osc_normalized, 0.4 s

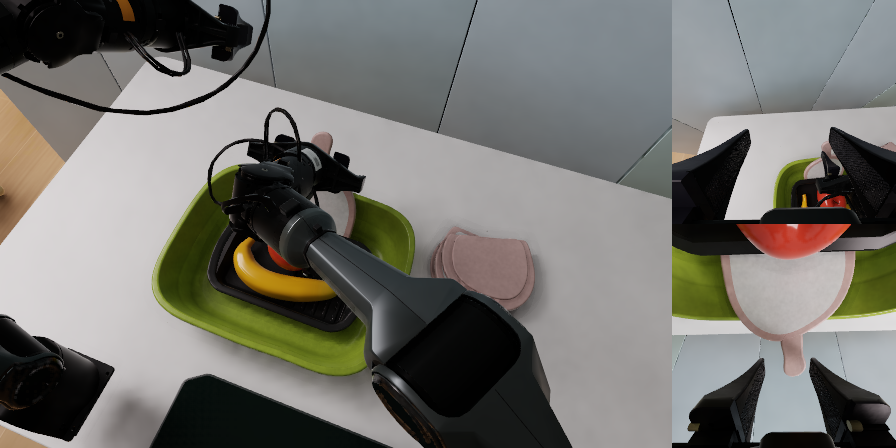R 402 108 144, 75 -1 -66, 2 100 1, 57. L 416 253 326, 77 -10 -63, -7 -99 7, 94. Camera 24 -58 700, 44 17 -88, 35 -94 0

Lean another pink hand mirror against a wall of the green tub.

[-0.122, -0.031, 0.186, 0.077, 0.036, -0.051, 0.07, 0.000, 0.000, 0.000, 0.000, 0.000, 0.000, -0.88]
